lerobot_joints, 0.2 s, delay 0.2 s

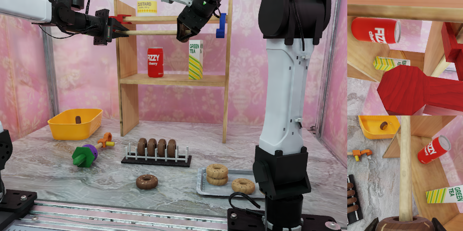R joints 28 90 109 -58 -12 -48, 353 -78 379, 57 54 -61, 82 -30 50, 55. L joints -14 82 75 -3 25 -89, 425 121 378, 75 -64 -16, 16 -6 99, 13. Camera -508 -185 358, 96 15 -25, 16 -99 0
{"right_j1.pos": 28.1, "right_j2.pos": 89.8, "right_j3.pos": 108.8, "right_j4.pos": -57.5, "right_j5.pos": -12.3, "right_j6.pos": -48.3, "right_grip.pos": 58, "left_j1.pos": -14.2, "left_j2.pos": 81.9, "left_j3.pos": 74.9, "left_j4.pos": -2.8, "left_j5.pos": 25.1, "left_j6.pos": -88.8, "left_grip.pos": 14}

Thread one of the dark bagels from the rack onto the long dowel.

{"right_j1.pos": 28.4, "right_j2.pos": 90.2, "right_j3.pos": 109.2, "right_j4.pos": -57.3, "right_j5.pos": -12.0, "right_j6.pos": -48.0, "right_grip.pos": 49, "left_j1.pos": -14.2, "left_j2.pos": 81.9, "left_j3.pos": 74.9, "left_j4.pos": -2.8, "left_j5.pos": 25.1, "left_j6.pos": -88.9, "left_grip.pos": 0}
